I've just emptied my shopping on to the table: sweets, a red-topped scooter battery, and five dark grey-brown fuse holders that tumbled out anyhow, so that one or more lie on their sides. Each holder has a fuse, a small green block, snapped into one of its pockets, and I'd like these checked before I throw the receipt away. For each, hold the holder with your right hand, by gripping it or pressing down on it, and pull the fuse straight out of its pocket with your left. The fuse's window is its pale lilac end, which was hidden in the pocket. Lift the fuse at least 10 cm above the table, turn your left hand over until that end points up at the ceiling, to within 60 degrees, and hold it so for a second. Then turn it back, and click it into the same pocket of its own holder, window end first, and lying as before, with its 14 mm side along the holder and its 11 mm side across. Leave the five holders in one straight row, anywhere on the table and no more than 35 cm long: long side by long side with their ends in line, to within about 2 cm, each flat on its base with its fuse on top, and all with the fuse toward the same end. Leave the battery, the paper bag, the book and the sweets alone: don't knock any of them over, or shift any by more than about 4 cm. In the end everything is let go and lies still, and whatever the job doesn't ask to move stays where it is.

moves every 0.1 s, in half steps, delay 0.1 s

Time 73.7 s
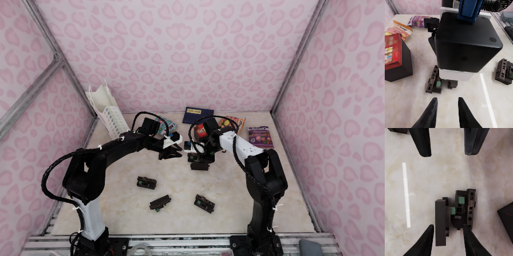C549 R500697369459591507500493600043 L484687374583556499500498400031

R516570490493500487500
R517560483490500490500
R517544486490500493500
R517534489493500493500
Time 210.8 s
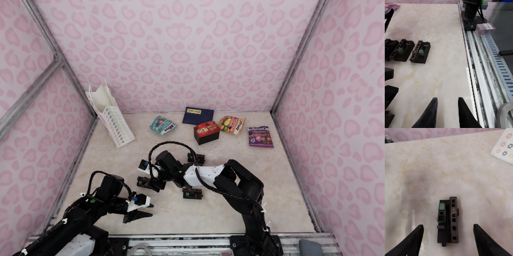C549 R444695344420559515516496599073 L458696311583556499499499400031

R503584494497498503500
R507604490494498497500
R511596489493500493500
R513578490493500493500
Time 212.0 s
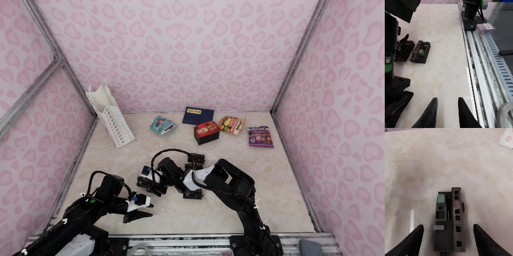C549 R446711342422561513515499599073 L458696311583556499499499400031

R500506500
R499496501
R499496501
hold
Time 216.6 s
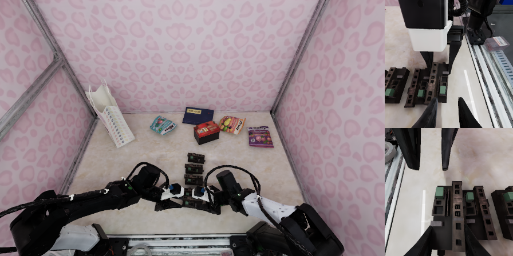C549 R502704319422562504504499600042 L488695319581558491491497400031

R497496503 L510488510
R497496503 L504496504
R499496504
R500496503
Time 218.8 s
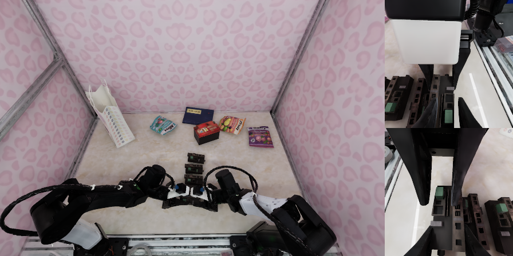C549 R499704322417556506502491600041 L494701323584553492489503401031

R546586458474510470490 L493536482497506500492
R560604447465512461490 L485542479493504507492
R562602449465514461490 L479542476490502510500
R562602449465514461490 L479542478489502511500
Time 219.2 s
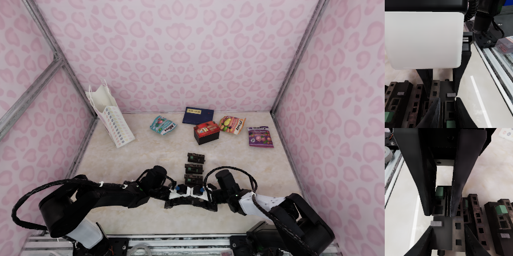C549 R498704322416555507502490600041 L496702323586550491487505401024

R559596449467512463490 L478540480489502511500
R559596449467512463490 L478540480490500513500
R559594449465512461490 L476540478490500513500
R559596449465512461490 L476540478490500513500
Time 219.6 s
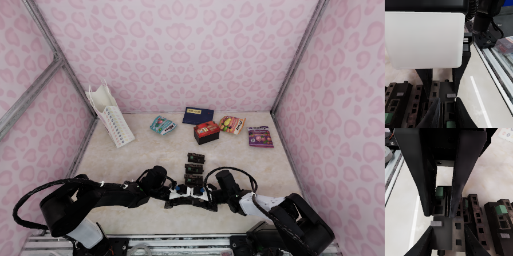C549 R499704322416554507502490599041 L496702323586550491487505401024

R559596449465512461490 L478540480490500513500
R559596449465512461490 L478538480488500514500
R559594449467512463490 L479538481488500514500
R559594449465512461490 L479538481487500513500
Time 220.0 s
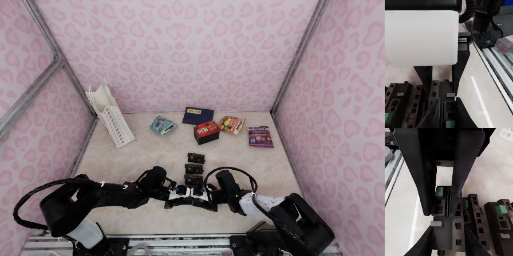C549 R499704322416554507501490599041 L496702323587549491486507401024

R540568467476508473490 L485528490491498511500
R521540482486506486490 L492518497494498508500
R516530488489504489490 L496506499496498504506
R511522492492504491490 L500494500499500501506
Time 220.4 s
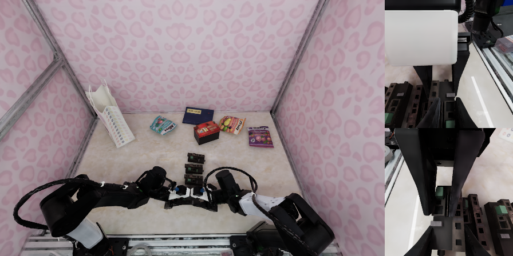C549 R499705322416554507501489599041 L496702323587549491486507401026

R514516489487506490490 L492490497494496508500
R517510486485508487490 L482486495487492515500
R522510476482510484490 L470472487486490520500
R523510469480510483490 L465460481486486520500
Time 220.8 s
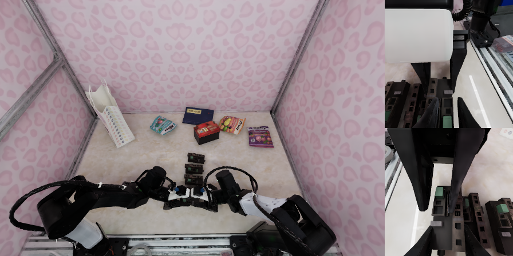C549 R500704320418557506503494600041 L492702320583555489487500401029

R520510466482510484490 L468454481491486514500
R519514465485508484490 L473452481497488508500
R516514473490506487490 L486458486501494501500
R510512482494504491490 L497460491506500494500
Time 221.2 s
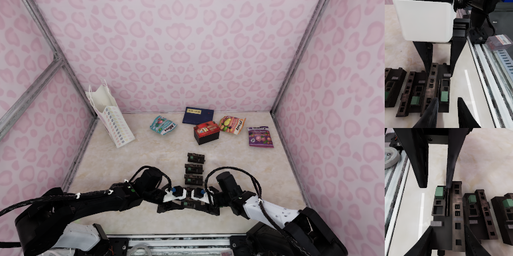C549 R501702317419559505503496600041 L488698317580560491491496400030

R510516487496504493490 L503468497506500492500
R510520490494504491490 L506470503507500490500
R511522492494504491490 L507468504507500490500
R510522493494504491490 L508466506509500489500
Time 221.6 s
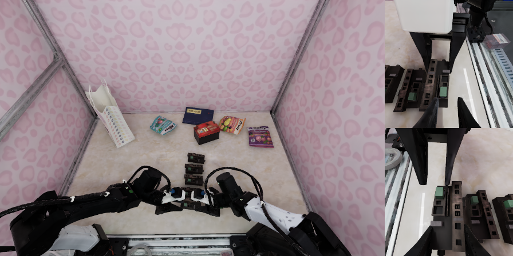C549 R501701316419559505503496600041 L487698316579561490491495400030

R510520493496504493490 L510464507509500489500
R509520494496504493490 L510464507509500489500
R509518494494504494490 L510468507507500490500
R507516493496502496490 L508476506506500492500
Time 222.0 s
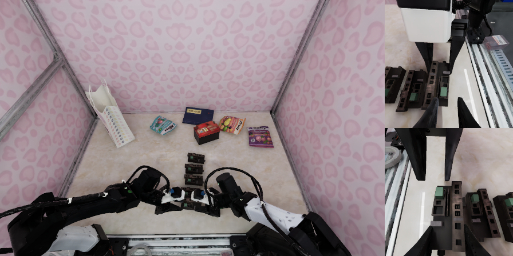C549 R501702316420560505504497600041 L487696316580559491491497400030

R506512494 L508484506503500494500
R503508497 L507486504503500494500
L507488504
L506490503
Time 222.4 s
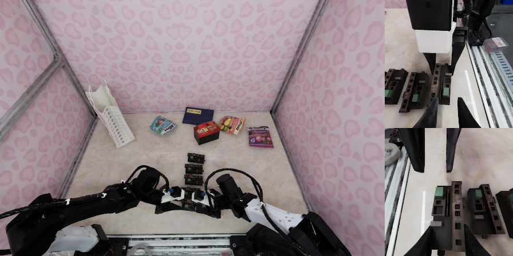C549 R502704315421562505504498600041 L488695317581558492492498400030

L504492501
L504494501
L503496500
L503496500
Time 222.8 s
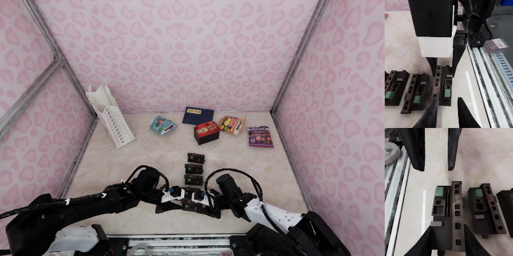C549 R502704315421562504504499600041 L488694317582557493492499400030

hold
hold
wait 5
R496498504503500503490 L504498499503502497500
R494500508507500504490 L510494502504504493500
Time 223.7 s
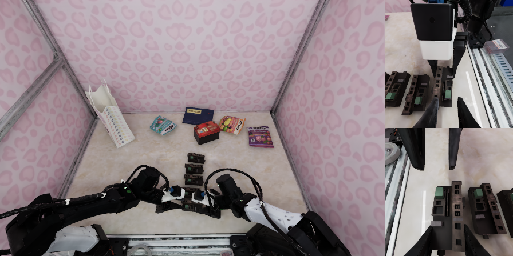C549 R502704315421562504504498600041 L488694317582557493492499400030

R494510508507500504490 L514502503506506492500
R494518508506500503490 L515514504507506490500
R496520507 L517534503504506493500
R496518507 L516548499503508494500
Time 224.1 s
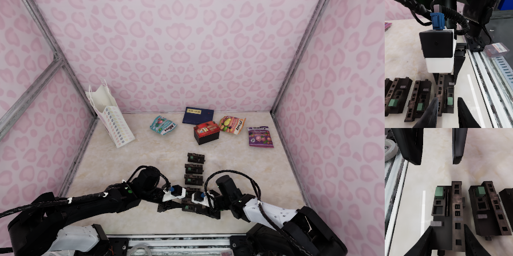C549 R502708315421562504504499600041 L492693318585552492489503401030

R496512507504500504490 L510560493503508497500
R497510506 L504564490501508499500
R501512501499502499490 L502560490500506500500
R507518493497502494490 L497556491
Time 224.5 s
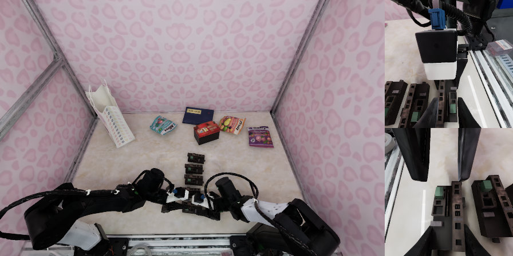C549 R502711315421562504504498600041 L494700318585551490487503401030

R521536482489504486490 L493550490497502506494
R537552475483506477490 L486546488496502510494
R537552475483506477490 L486536488497500508500
R536550474482506476490 L486532488497500508500
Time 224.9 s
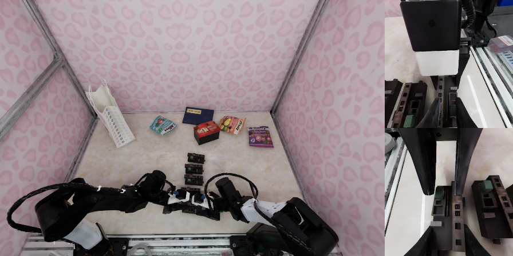C549 R501711315421561504504498600041 L495703318585551489486502401024

R534550472482506476490 L485532490497500508500
R536550474482506476490 L485534490497500508500
R537550475482508476490 L485534490497500508500
R537550475482506476490 L483534491497500508500
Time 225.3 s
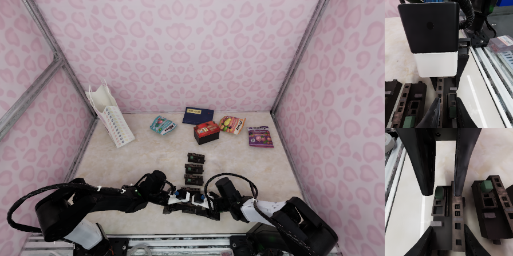C549 R501711315421561504504498600041 L495703318585551489486502401024

R536550474482506476490 L486528491497500508500
R536550474483506477490 L490518496
R534546472483506477490 L494508500
R536546474483506477490 L496508501
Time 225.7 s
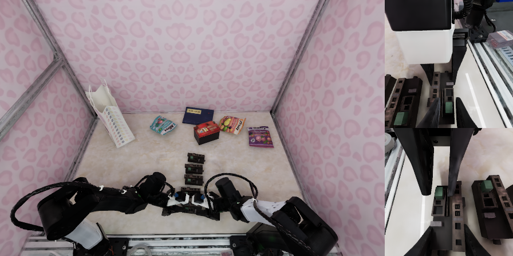C549 R501711315421561504504498600041 L493706316584553488485501401024

R536546474483506477490 L496506501
R536548474483506477490 L497504503
R536548474483506477490 L499504501
R536548474483506477490
R536548474483506477490 L497504500500498500488
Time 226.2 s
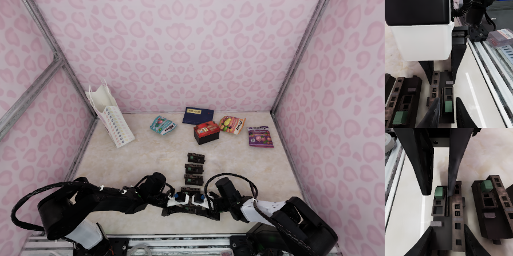C549 R501711315421561504504498600041 L493706317584554488485501401024

R536548474483506477490 L494506500500498500488
R536548474483506477490 L493514498497498503493
R536548474483506477490 L493520498496498504500
R536548474483506477490 L487532493493498510500
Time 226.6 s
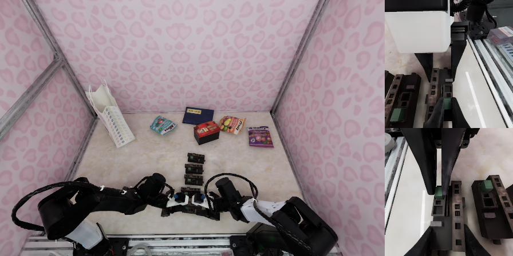C549 R501711315421561504504498600041 L492708316583555488486500401013

R536548474483506477490 L480542488490498513500
R536548474483506477490 L480540488491498514500
R536548474483506477490 L479540487490498515500
R536548474483506477490 L478540488490496515488
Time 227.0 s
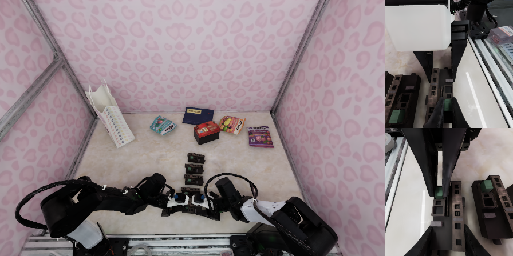C549 R501711315421561504504498600041 L493708316583554488485501401012

R536548474483506477490 L478540488490496515488
R536548474483506477490 L478540488488496517491
R536548474483506477490 L478540488488496517491
R536548474483506477490 L478540488488496517491
